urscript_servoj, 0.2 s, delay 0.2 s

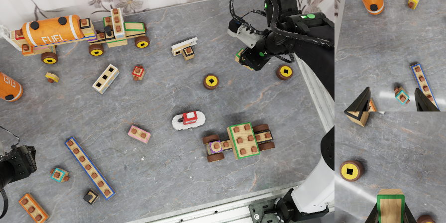R joints -4 116 95 -54 -9 -37, 452 -305 104, 27 14 -95, 56 -82 4, 31. L joints 11 70 54 -44 3 5, 297 359 156, 50 5 -87, 10 -99 0, 65. Camera 162 7 759, 26 -6 -96, -22 -98 0
servoj([-0.0624, 2.0192, 1.6648, -0.9409, -0.1569, -0.6429]) # right
rq_move(170) # right
servoj([0.1992, 1.2241, 0.9356, -0.7664, 0.0607, 0.0940]) # left
rq_move(77) # left

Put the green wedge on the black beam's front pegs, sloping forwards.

servoj([-0.1181, 1.8124, 1.5131, -1.1402, -0.2858, -1.0825]) # right
rq_move(255) # right
rq_move(76) # left
